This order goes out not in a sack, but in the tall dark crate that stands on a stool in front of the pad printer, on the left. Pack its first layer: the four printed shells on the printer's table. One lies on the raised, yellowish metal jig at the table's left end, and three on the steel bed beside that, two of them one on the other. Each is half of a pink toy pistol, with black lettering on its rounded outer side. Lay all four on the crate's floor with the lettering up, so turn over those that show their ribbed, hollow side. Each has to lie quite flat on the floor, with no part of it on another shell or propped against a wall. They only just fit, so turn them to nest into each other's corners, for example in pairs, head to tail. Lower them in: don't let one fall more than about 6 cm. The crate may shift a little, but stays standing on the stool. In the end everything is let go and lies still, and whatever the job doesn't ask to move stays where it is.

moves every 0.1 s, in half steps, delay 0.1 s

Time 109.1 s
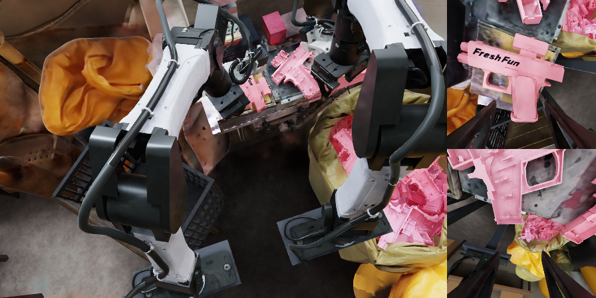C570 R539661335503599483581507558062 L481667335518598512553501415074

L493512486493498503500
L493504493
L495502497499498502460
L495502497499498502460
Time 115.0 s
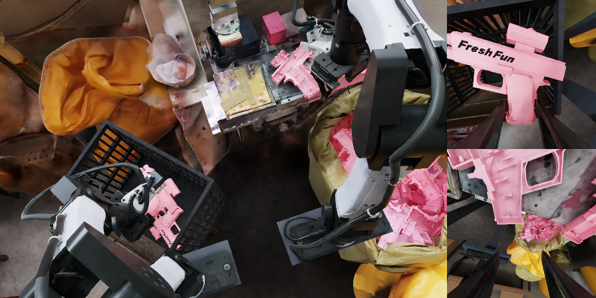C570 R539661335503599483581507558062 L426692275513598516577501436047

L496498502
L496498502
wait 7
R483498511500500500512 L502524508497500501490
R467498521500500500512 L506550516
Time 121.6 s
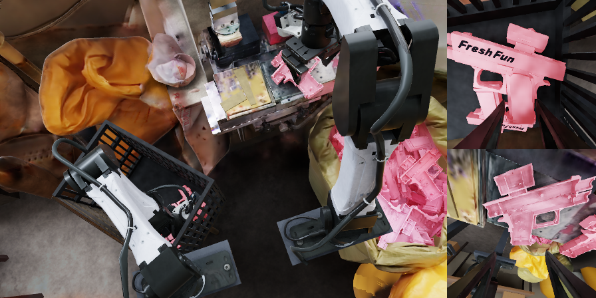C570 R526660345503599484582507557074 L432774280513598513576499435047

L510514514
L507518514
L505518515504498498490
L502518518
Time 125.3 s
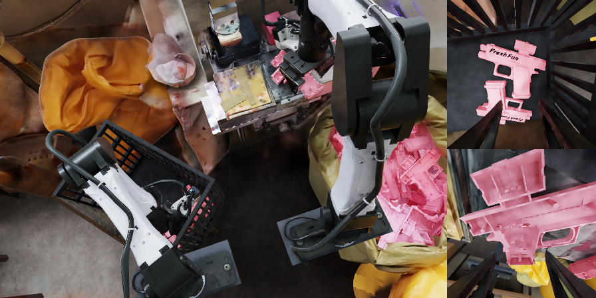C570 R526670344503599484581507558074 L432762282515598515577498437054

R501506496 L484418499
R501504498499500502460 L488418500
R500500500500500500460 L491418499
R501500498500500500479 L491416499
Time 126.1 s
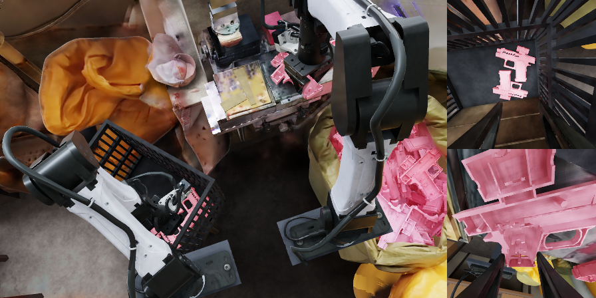C570 R526670341504598479581509558047 L431737281515598514577497436054

R467418503522490514490 L493416500
R462424504532484524490 L492412502
R462430499537478531490 L493412500
R465448491535476535490 L490410501504502505500
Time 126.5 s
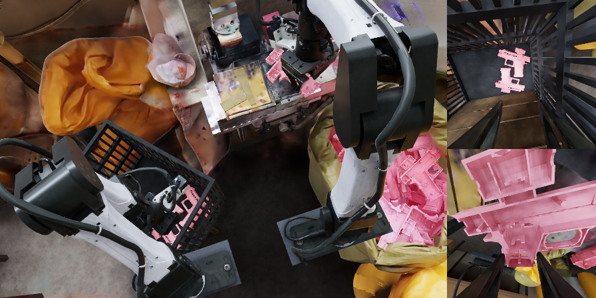C570 R522662341498600491576507565047 L432722281516598513577496436054

R467460485530474534490 L493410500
R474468488522480529490 L493434500504502505500
R476468489520480528490 L490434505506502506500
R475470491525480528490 L494426501
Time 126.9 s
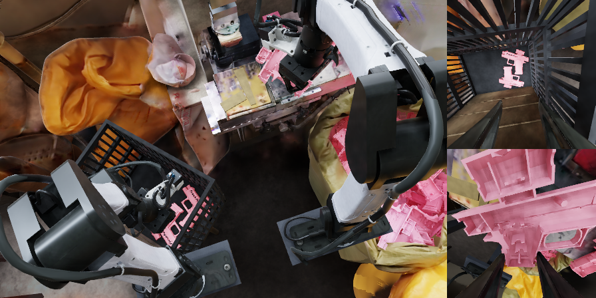C570 R518659339485599501566509575047 L433711279517598512577494436054

R478468490525482528490 L486420510506502506500
R479466489525484528490 L484416525509500508526
R475466491525484528490 L494414524508498505526
R474468488525482528490 L501412524508494505512
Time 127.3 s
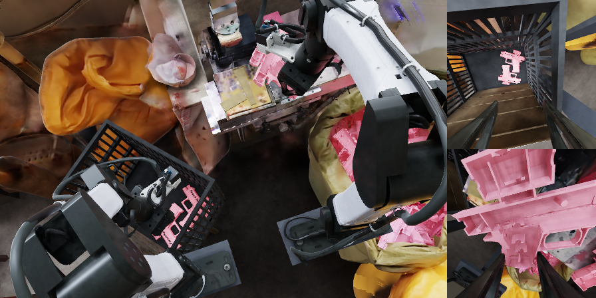C570 R514658337474596510557507582047 L434698279518598511577493436080

R470466488527478532490 L502420530511480498500
R467466485531476537490 L504428531513468487500
R462464482534474539490 L512436529511458479500
R459464478533472541490 L516436530512454474500
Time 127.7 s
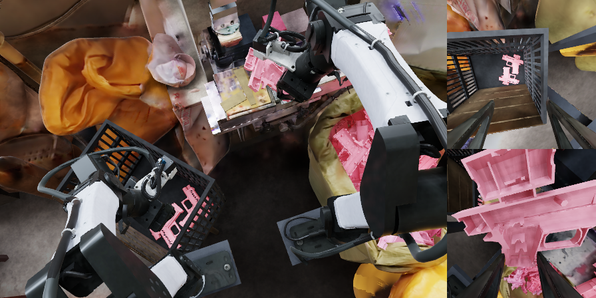C570 R510657336459589520547502588047 L437687282522596516582490444080

R458462477533470541490 L519434534510452473500
R457462479533470541490 L519434536509452472500
R458462477533470541490 L523434539506452468500
R458460477533470541490 L525434538505452467500
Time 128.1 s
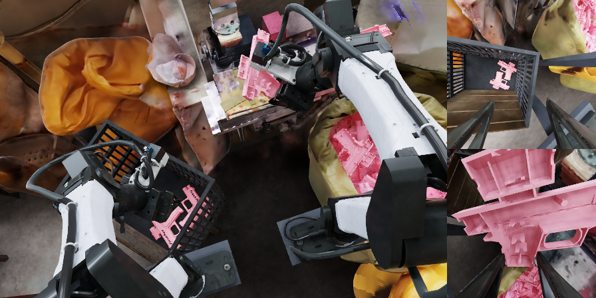C570 R504656333442577526534494594047 L441679285532592523590477464080

R459460475535470542490 L528434537503454466500
R457460474535468542490 L531432537501456465500
R458460473533468541490 L531432537500456464500
R458458473533468541490 L531432537498458463500
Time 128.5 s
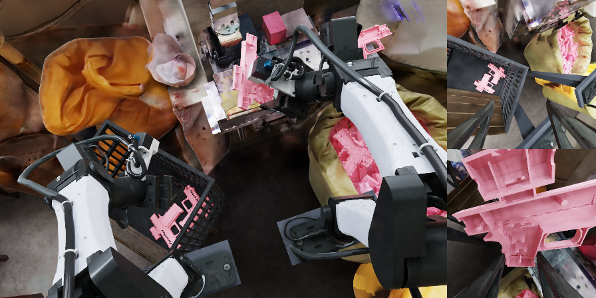C570 R498655330426561528522482596047 L446672289543585530590460485080

R461458472532468542490 L532430535496460462500
R461458468532468542490 L535430535495460461500
R463460466530468541490 L533430534493462460500
R464460464529468540490 L534430532491464458500
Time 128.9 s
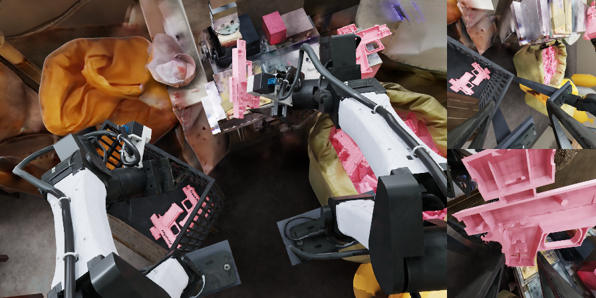C570 R493653328413541526512467594047 L452664294553577535581442504080

R466462464525468538490 L533430534489466459500
R466466461521468538490 L534432532487468458500
R469476463509472530490 L535434530484468456500
R478484464496476524490 L534436529480470454500
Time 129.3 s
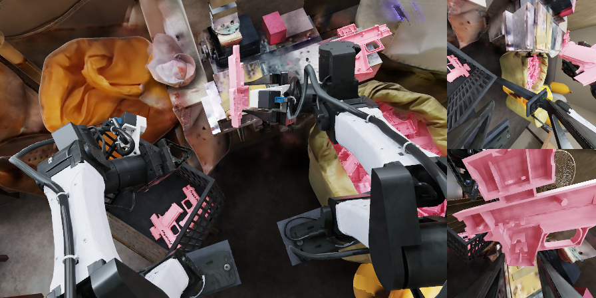C570 R488649326404521520507448585047 L457655298562568539566428521080

R487486472492484516490 L534436529479472452500
R492488480490490512490 L534434529477474454500
R495488485490492508490 L535434527476476453500
R496490488490494505490 L535434527473478454500
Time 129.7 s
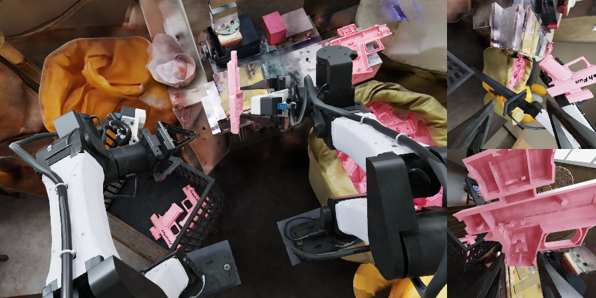C570 R487648324403516516506448586047 L463647302572557539545419537080

R498490489491494503490 L533436526471478453500
R497488491492494505490 L533434526470480454500
R498486496498496503490 L532434524470482454500
R498486499 L531438522471486457500
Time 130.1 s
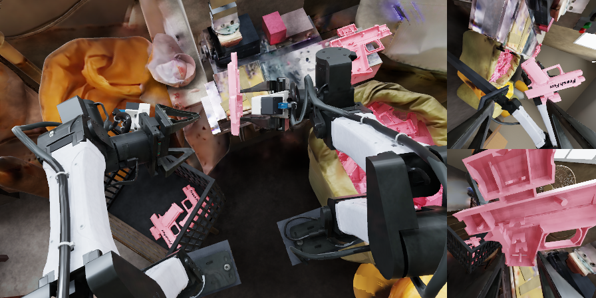C570 R487648322402516514505453588047 L469639306580546539522418552080

R499486502 L522452517477488466500
R498488503 L519456515480490472500
R499488504 L516460513482492476500
R499492504 L513462513485494478500
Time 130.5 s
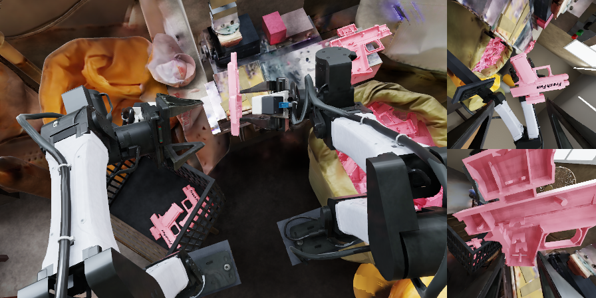C570 R486648322402515513504453588047 L473634308585538537507423563080

R501494503 L510466514489496481500
L508470513491496485500
L508470510493496486500
L508470510493498488500
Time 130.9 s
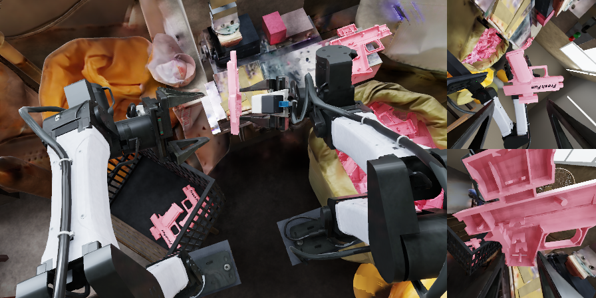C570 R486647322402515513504452588047 L474631309587533536499428569080

L508470510493498488500
L506474509497498491500
L501480506499498494500
L501484503
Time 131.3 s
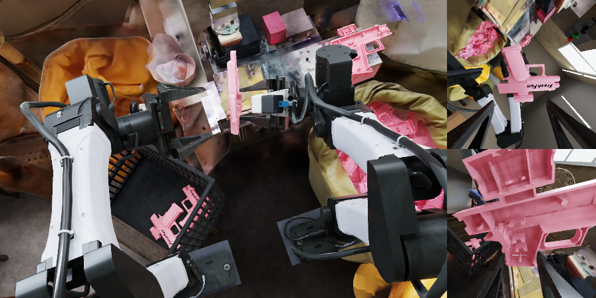C570 R486647322402515513504453588047 L475629310588531536495431572080

L501484503
L501486503
L499486502
L499486502
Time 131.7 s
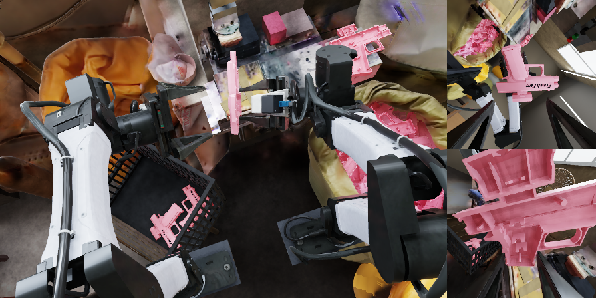C570 R486647322402515513504453588047 L475629310588530536494431572080

L499490502
L500494500
hold
hold
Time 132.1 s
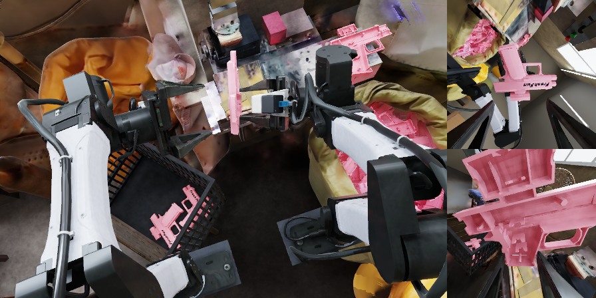C570 R486647322402515513504453588047 L475628311588530536494430571080

hold
L511492498498502496500
L522488495494506494500
L532488495494508494500
L534490496495510497500
L528496497495508497500
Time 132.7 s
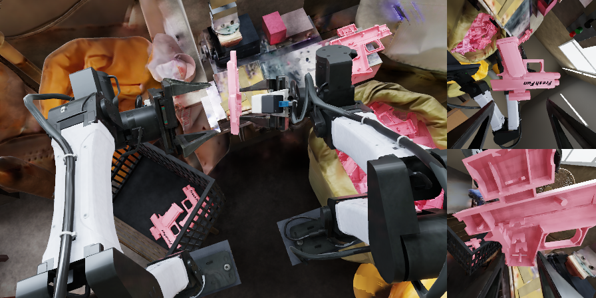C570 R486647322402515513504453588047 L480626310590528532496432573080

L523498498497506498500
L519500500498504499500
L518500498496504499500
L518502495494504498500
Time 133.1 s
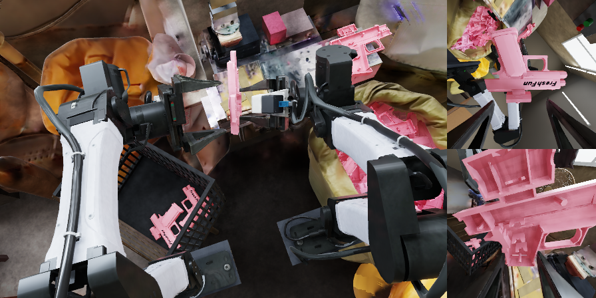C570 R486647322402515513504453588047 L483625310592528528498432573080

L518504495496504499500
L511504498
L512504496497504501500
L515504495
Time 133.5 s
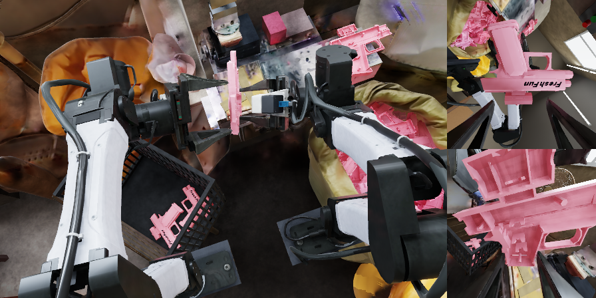C570 R486647322402515513504452588047 L485625310592528526499433574080

L512504496497504501500
L509506497
L509506497494502501500
L508506498
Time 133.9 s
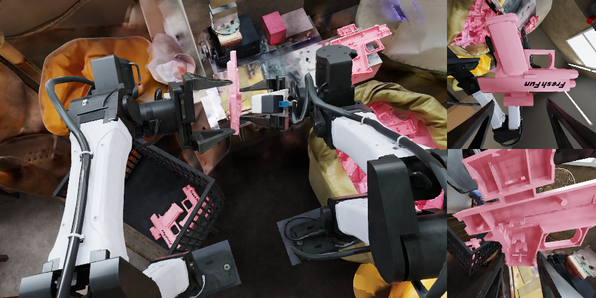C570 R486647322402515513504452588047 L487625310593528524501433574080

L506506499
L502506501
L500506500
L500508500
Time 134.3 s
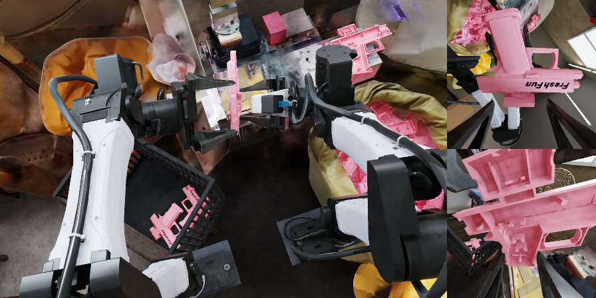C570 R486647322402515513504452588047 L488625310593528523501434575080

L500508500
L500508500
L500508500
L500508500
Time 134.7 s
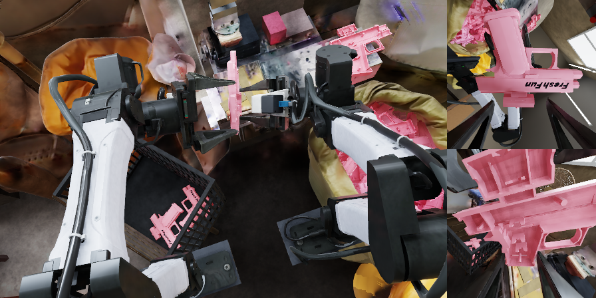C570 R486647322402515513504452588047 L488625310593528523501434575080

L499506497
L499506497
L499506497
L499504497
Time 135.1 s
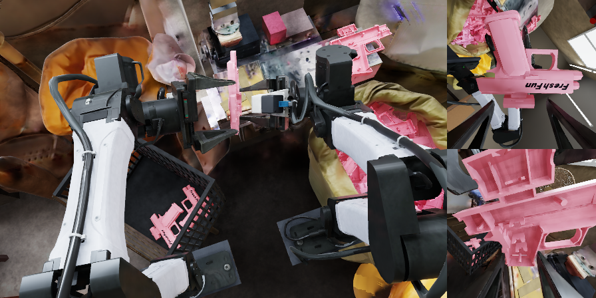C570 R486647322402515513504452588047 L488625310593529523501434575080

L499504497
L499504497
hold
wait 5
L500500500502500501460
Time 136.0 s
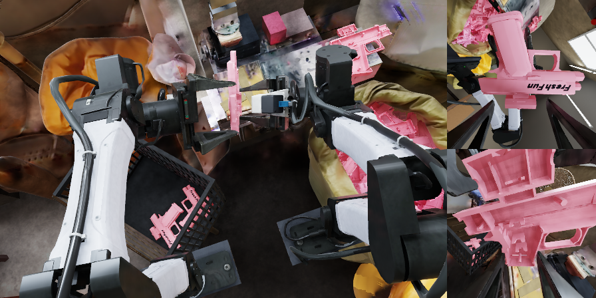C570 R486647322402515513504452588047 L488626310593529523502434575080

L500500500500500500460
L500500500500500500472
L500498500500500500485
L500498500500500500486
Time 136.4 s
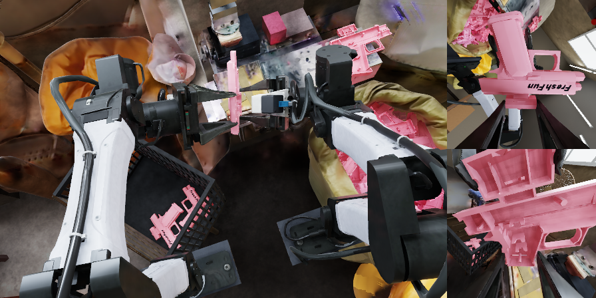C570 R486647322402515513504452588047 L488626309593529523502434575045

L500498500500500500486
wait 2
R500500500500500500524
R500500500500500500524
R500500500500500500515
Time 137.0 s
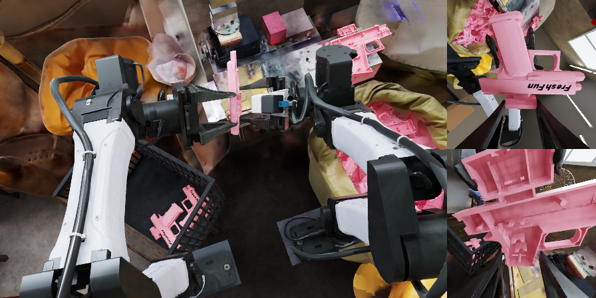C570 R486647322402515513504452588070 L488626309593529523502435576045

hold
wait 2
R519500500 L482500502
R539500499 L463502505
R548494503508498503500 L441514514508496510490
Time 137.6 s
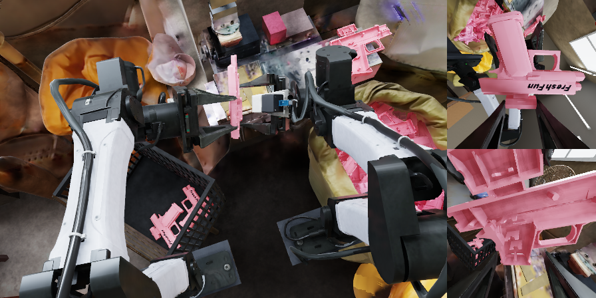C570 R489649321402518513505461592070 L486626307593530521501440580045

R547484509521496504500 L426530518511494519490
R537486510524494504521 L423542512510492533490
R532490514524494504521 L422554509503490543490
R521492511525494502510 L443542506499492535490
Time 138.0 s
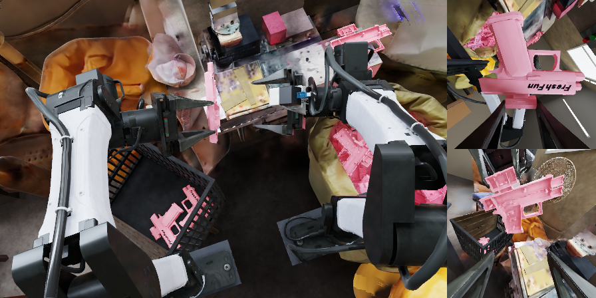C570 R496648322403519513505465593090 L475632308588540527503440580045

R521496516514498497500 L443548503493488536490
R525498516495504492500 L437552502489486538490
R522502517491504492500 L445544500489486531490
R526510519483508489500 L444550494484484532490
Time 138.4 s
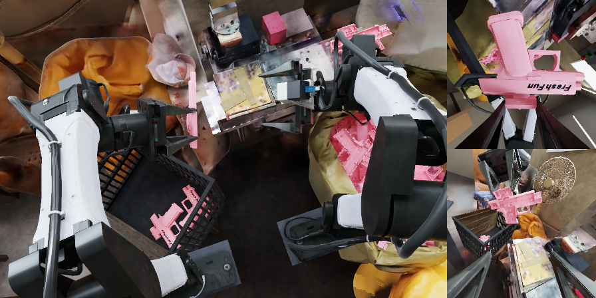C570 R499646324403522513505465594090 L467638308578555530509443582045

R527516520474510485500 L436558492483480537490
R525516516475510486500 L447552489483482530490
R527516518469512485500 L444556487480480530490
R530518520460516484500 L437562487480478535490
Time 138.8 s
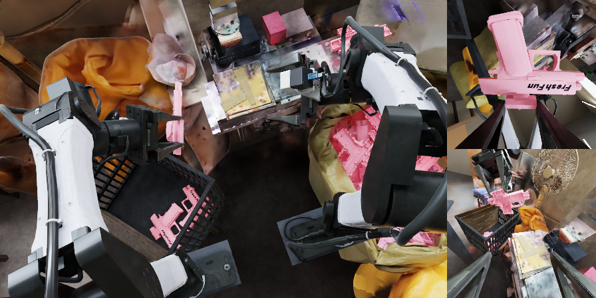C570 R503646326406531514506473596090 L459645308566568532511449585045

R525516516464516489500 L446552488481482528490
R527518518462518489500 L441556485479480532490
R530520517456520488500 L433562485480478537490
R527516518462518489500 L443554484482480531490
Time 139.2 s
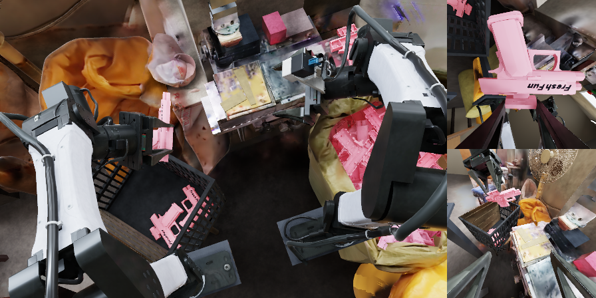C570 R507647329410540516512487598090 L450653307551580533512456589045

R527518518460522488500 L440554482479478532490
R530518520457524486500 L431558486480476535490
R525516516463522490500 L441550485483478530490
R527518518462524489500 L438556481479476532490
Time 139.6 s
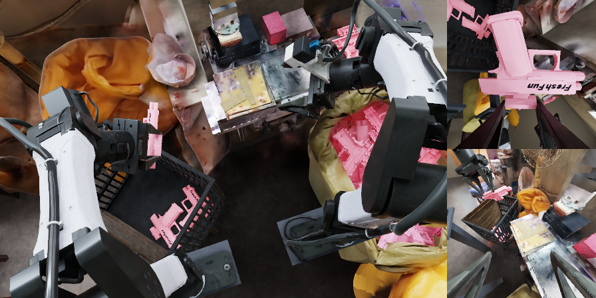C570 R510647332415549517520500598090 L442660306535589531511463592045

R531520518457528489500 L431562481479474536490
R527516518463524490500 L440550482480478530490
R528518519462526489500 L436556477479476532490
R530520520458530487500 L428564479479474536490
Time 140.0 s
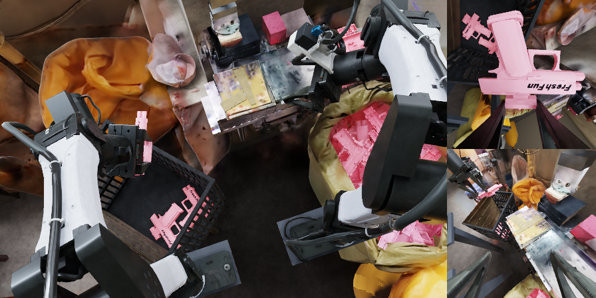C570 R514648335420557518530512595090 L434666306518594529509469595045

R525518516465526491500 L440558478478478531490
R528518516463530490500 L437562473475476531490
R531520518462532489500 L427566476476474537490
R528518516465528491500 L440558478478478531490
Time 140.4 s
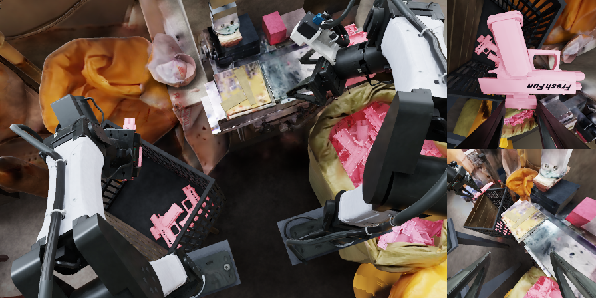C570 R517649338427565519542522588090 L425673305500597525505475597045

R530518517465532491500 L439560472476476532490
R533520519464536489500 L429562473478474538490
R528516516468530491500 L442556472478476531490
R530518517468534491500 L441558466475476531490
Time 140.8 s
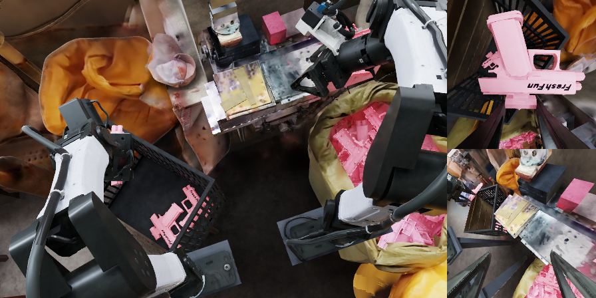C570 R521650340434572520555529578090 L416681303483597516499483599045

R533520519464538489500 L430560471478474538490
R528518516471532490500 L444550473479478532490
R531518518471536490500 L453546467479478529490
R534520517467540488500 L454538472483480530490
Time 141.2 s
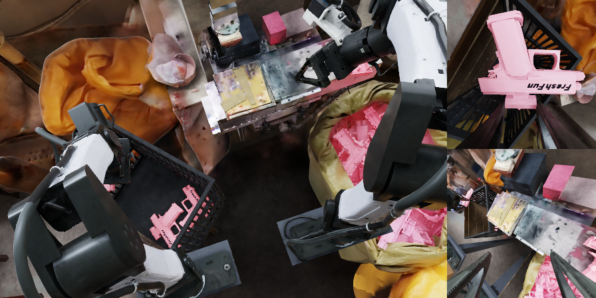C570 R525650343441578521568533566090 L408688302468595508493489599044

R538522522465546487500 L465532477485484523490
R541522525465550484500 L481524474486488515490
R541524525465552484500 L489514481489492510490
R542522523467554485500 L493512486493494507490
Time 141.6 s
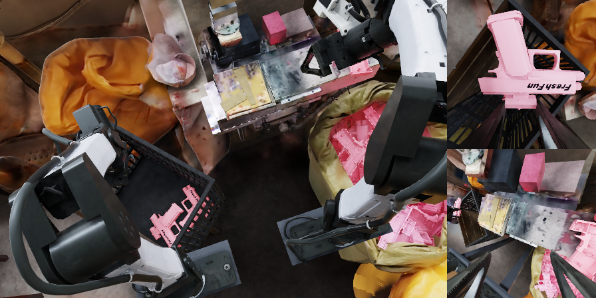C570 R531651347453585522582534545090 L405690301461592503489492599044

R542524523468554484500 L494512487493494507490
R541524522469556485500 L494512487494496506490
R540524524472556484500 L496512488495496504490
R537524524475556484500 L498508492
